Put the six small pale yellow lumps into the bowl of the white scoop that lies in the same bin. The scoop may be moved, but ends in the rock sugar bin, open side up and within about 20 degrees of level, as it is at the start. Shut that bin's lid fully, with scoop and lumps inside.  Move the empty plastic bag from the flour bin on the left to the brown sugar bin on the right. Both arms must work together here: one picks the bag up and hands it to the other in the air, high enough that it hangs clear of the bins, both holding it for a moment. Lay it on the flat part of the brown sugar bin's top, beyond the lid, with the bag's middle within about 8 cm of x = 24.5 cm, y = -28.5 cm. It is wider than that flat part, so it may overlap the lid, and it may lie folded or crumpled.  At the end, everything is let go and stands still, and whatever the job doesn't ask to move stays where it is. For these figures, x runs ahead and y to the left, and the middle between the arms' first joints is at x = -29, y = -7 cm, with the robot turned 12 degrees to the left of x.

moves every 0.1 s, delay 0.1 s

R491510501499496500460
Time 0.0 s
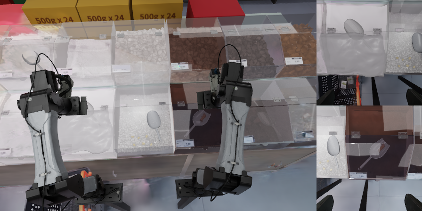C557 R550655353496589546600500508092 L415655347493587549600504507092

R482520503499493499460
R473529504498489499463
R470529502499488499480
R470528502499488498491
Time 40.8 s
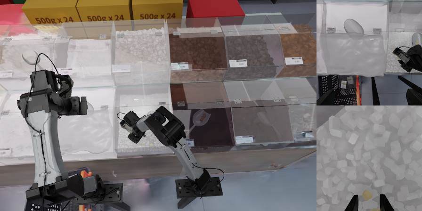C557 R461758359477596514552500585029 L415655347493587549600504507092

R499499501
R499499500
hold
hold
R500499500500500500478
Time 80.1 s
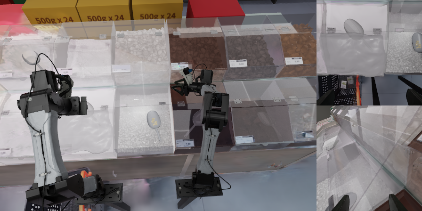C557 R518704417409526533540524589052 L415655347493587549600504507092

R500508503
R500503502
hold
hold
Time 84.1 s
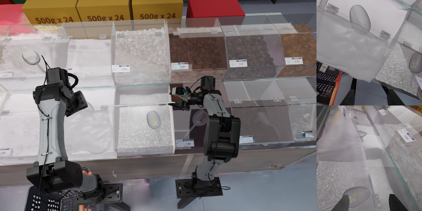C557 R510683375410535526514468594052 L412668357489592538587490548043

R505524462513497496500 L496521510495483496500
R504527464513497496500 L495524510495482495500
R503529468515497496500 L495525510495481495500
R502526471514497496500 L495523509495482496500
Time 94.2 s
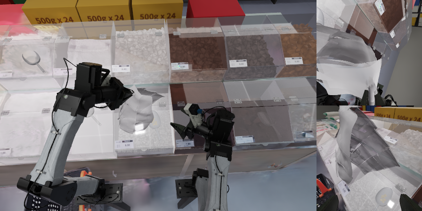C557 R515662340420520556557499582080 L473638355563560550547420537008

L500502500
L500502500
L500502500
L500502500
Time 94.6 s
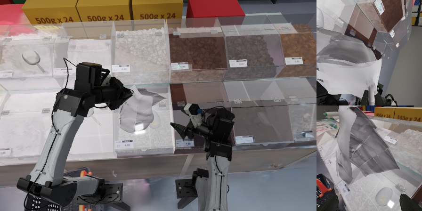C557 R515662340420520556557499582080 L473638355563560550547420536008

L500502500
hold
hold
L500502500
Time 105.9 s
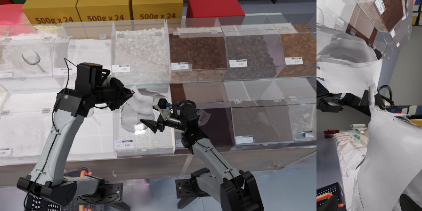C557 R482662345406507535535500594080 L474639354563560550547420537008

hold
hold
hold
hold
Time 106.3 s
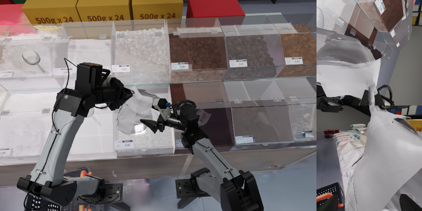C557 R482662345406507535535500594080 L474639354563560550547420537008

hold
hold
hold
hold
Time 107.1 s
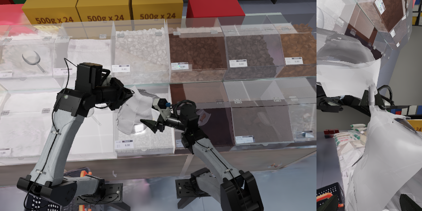C557 R482662345406507535535500594080 L474639354563560550547420537008

hold
hold
hold
hold
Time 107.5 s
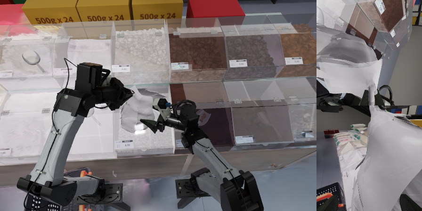C557 R482662345406507535535500594080 L474639354563560550547420537008

hold
hold
hold
hold
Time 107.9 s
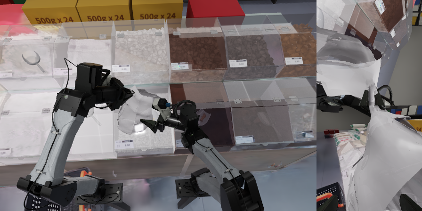C557 R482662345406507535535500594080 L474639354563560550547420537008

hold
hold
hold
hold
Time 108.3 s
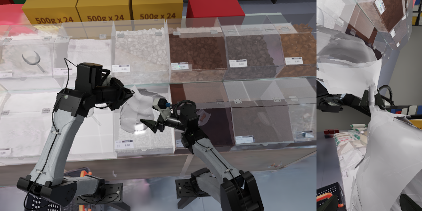C557 R482662345406507535535500594080 L474639354563560550547420537008

hold
hold
hold
hold
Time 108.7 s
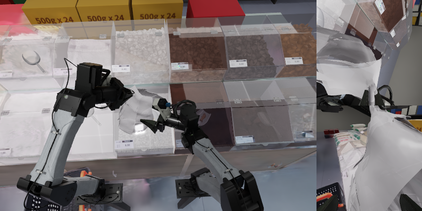C557 R482662345406507535535500594080 L474639354563560550547420537008

hold
R500500500500500500460
R500500500500500500460
R500500499500500500460
R500500500500500500460
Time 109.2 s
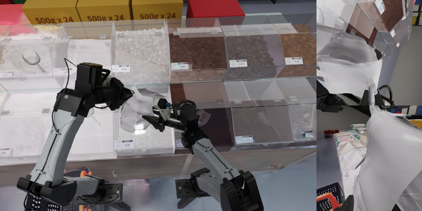C557 R482662345406507535535500594029 L474639354563560550547420537008

R500500500500501500471
R500500500500500501489
R500500500500500501490
R500501500500500500490
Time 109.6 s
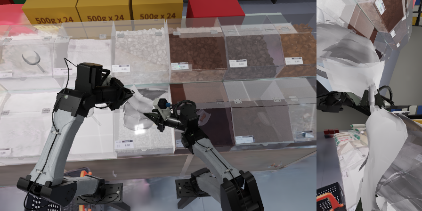C557 R482661345406506535535500594011 L474639355563560550548420537008

hold
hold
hold
hold
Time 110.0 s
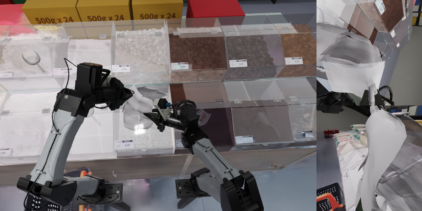C557 R482661345406506535535500594011 L474639355563560550548420537008

hold
hold
hold
hold
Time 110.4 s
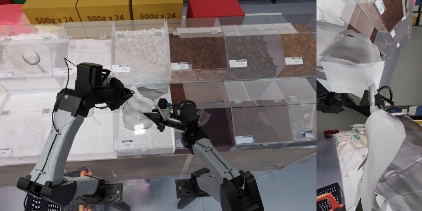C557 R482661345406506535535500594011 L474639355563560550548420537008

hold
hold
hold
hold
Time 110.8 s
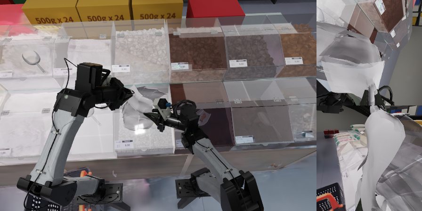C557 R482661345406506535535500594011 L474639355563560550548420537008

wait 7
L500500499500500500533
L500500499500500500533
L500500500500500500521
hold
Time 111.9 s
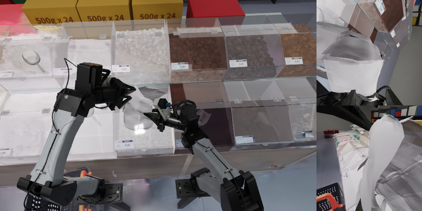C557 R482661345406506535535500594011 L474639355563560550548420537039

hold
hold
R504494507497504499490 L490492492
R507487515494507499490 L481483485
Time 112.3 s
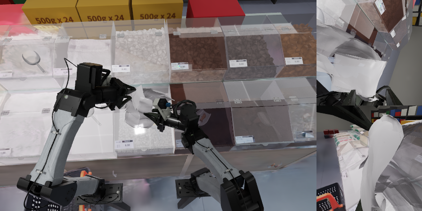C557 R482663345407509535535502594011 L473640354562562548548421538040

R511474523494510499490 L472474480
R514460530497512500490 L470463478507501498500
R515461532496513500490 L471464475508503498500
R519467535493514500490 L471465473509504498500
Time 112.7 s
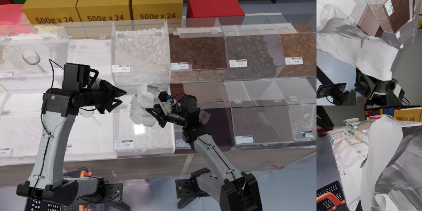C557 R485659352411517542544510589011 L462636347560565546547424545040

R522471537491515501490 L471468472510504499500
R520475531493513502490 L479473477511505499500
R522483530492512504490 L491478486511506499500
R526489531490511505490 L500483491510506499500
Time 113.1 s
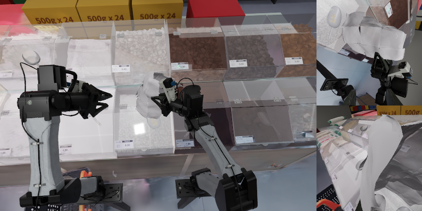C557 R491655363418523552556520580011 L454631341561563548546423543040

R524491528490510505490 L502486494508504500500
R524493525490508506490 L501488495506502500500
R525494524490508507490 L500489495505501500500
R524495523490507508490 L500489495505501500500
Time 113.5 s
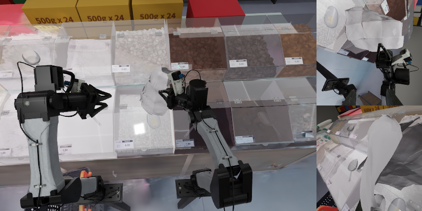C557 R501658373424528559565532568011 L454630340563562548547421539040

R525499520490506508490 L500492496504501500500
R528500519490505508490 L500494497
R529501519490505508490 L500497498
R530502516491504508490
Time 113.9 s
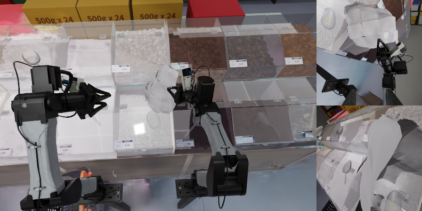C557 R511664380429533562569546556011 L454627339563560549548420536040

R531503513492504508490
R532504512493504508490
R532505511493503508490
R532506510493502508490
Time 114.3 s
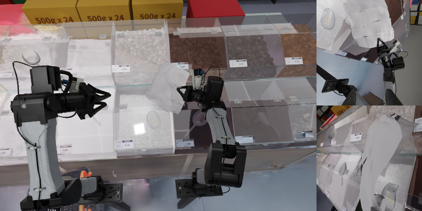C557 R524671384432537563570557543011 L454627339563560549548420536040

R532505510494502507490
R532504511494502507490
R533504511495502506490
R534505512496502506490
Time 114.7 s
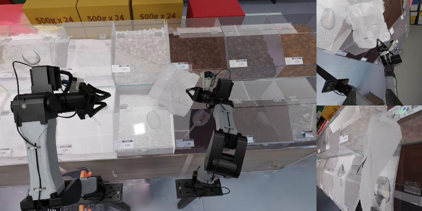C557 R536679387433540563568567529011 L454627339563560549548420536040

R534506512497502505490
R534506512497502505490
R534506512496502505490
R535506513497502505490
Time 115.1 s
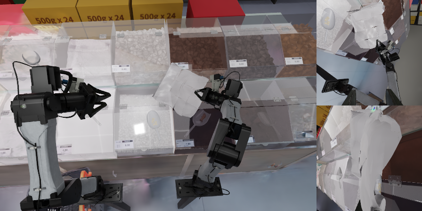C557 R548687390435544562565574516011 L454627339563560549548420536040

R536507514497502505490
R536507514497502504490
R537508514497503504490
R537508514498503504490
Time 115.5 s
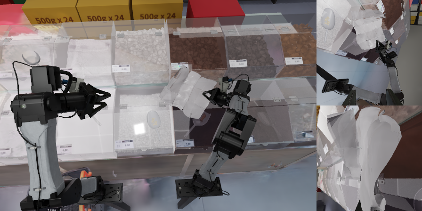C557 R560694393436547560561579503011 L454627339563560549548420536040

R537509514497503504490
R537510514496503505490
R536508514497503504490
R532506513499502503490
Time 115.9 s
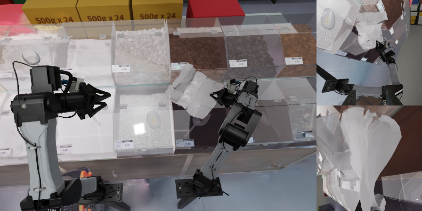C557 R572701396436550559556583491011 L454627339563560549548420536040

R527503512500502502490
R518498510
R515497508502500501490
R514497508501500501490
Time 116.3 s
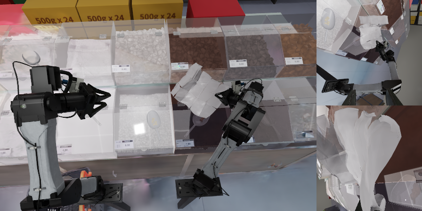C557 R577704398436551558553583486011 L454627339563560549548420536040

R516499508501501501490
R515500507
R513499506502501500490
R513498506502501500490
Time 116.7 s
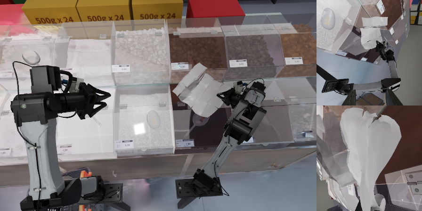C557 R581706399437551558552584483011 L454627339563560549548420536040

R512498506501501500490
R513499507501501500490
R511498506
R509497505
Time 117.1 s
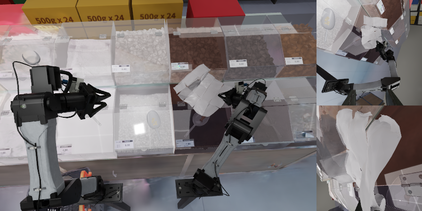C557 R583707400437551558551584481011 L454627339563560549548420536040

R507495504
R506495504
R506495504
R506495504
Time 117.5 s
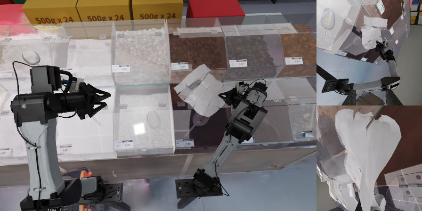C557 R583707400437551558551584481011 L454627339563560549548420536040

R504496503
R502498502
R500498502
R500498501
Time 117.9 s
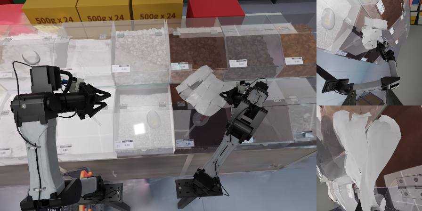C557 R585706401438551559552584482011 L454627339563560549548420536040

hold
hold
hold
hold
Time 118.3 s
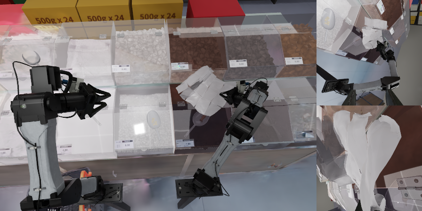C557 R585706401437551559552584483011 L454627339563560549548420536040

hold
hold
hold
R499499494497496495490
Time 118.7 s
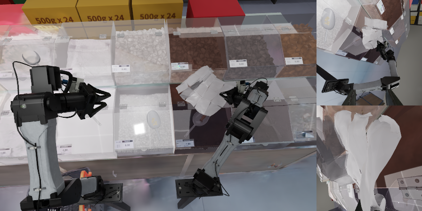C557 R585706401437550559551584483011 L454627339563560549548420536040

R498497487495492489490
R500497486495489481490
R501500487496487476490
R501501490495485474490
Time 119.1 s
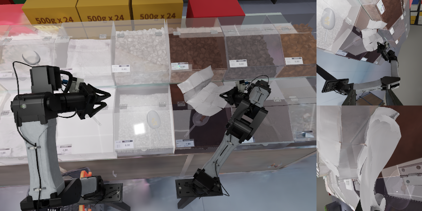C557 R584704396437560550559578481011 L454627339563560549548420536040

R500500492494485474490
R497501497494484473490
R495505498493484474490
R496506500491484475490
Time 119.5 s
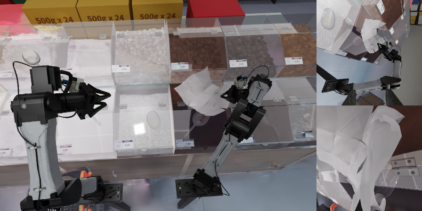C557 R583702394446575538578562488011 L454627339563560549548420536040

R497507501491485475490
R498509503491486476490
R498510503490487477490
R500509502492490481490
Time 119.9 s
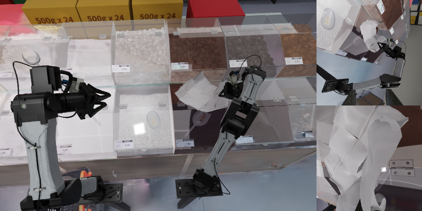C557 R581702396459587526590543497011 L454627339563560549548420536040

R501509502492490482490
R500508502492490482490
R500507504493491484490
R499506502494494488490
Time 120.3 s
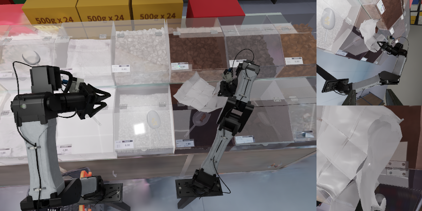C557 R580703397470594517595529504011 L454627339563560549548420536040

R501505500496497492490
R502505498497499494490
R501504498497499496490
R499504498497499497490
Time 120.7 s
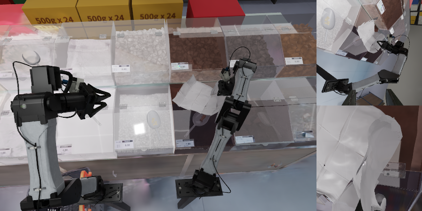C557 R580703397474595515597526506011 L454627339563560549548420536040

R499504498498499497490
R499503499498499497490
R498503499
R499502499
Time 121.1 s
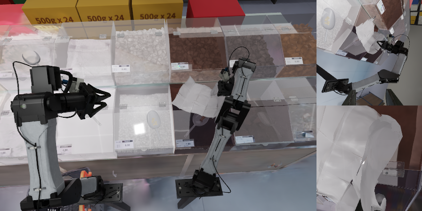C557 R580704397476596514597523506011 L454627339563560549548420536040

R499502499
hold
hold
hold
